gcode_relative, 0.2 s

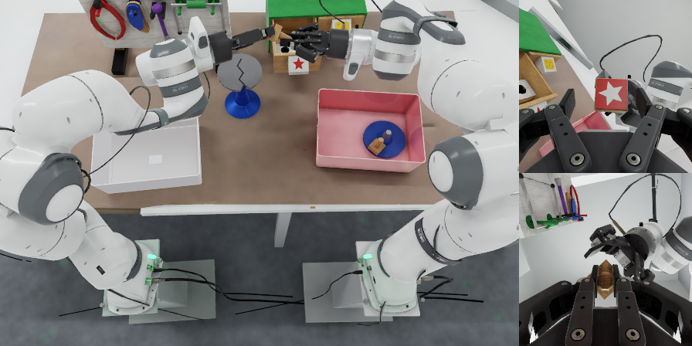R 514 -75 324, 12 99 0, -98 12 16, 20. L 522 -31 340, 39 -92 -4, -56 -27 78, 73. Camera -192 -12 1110, 38 1 -92, 0 -100 -1

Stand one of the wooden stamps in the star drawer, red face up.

T1 G91 G1 X0.4 Y0.3 Z-0.2 A0.0 B0.0 C0.0 S0.0
T2 G91 G1 X0.0 Y0.1 Z0.4 A0.0 B0.0 C0.0 S32.2
